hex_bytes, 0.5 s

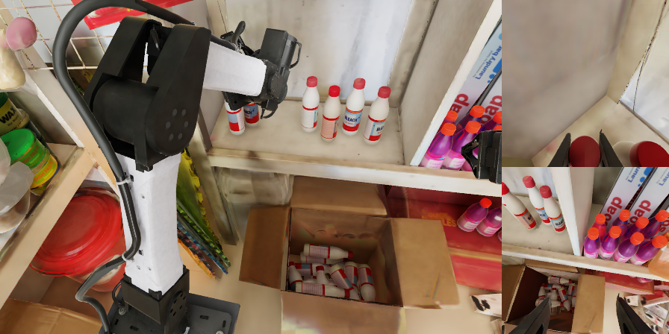R 323 359 304, 3 66 75, 100 1 -5, 60. L -92 419 604, -54 43 72, 81 1 59, 24. Camera 1043, -7 76 64, 100 10 0

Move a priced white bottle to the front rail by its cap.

80080080080080080058A8DD7A47917417F6859D86
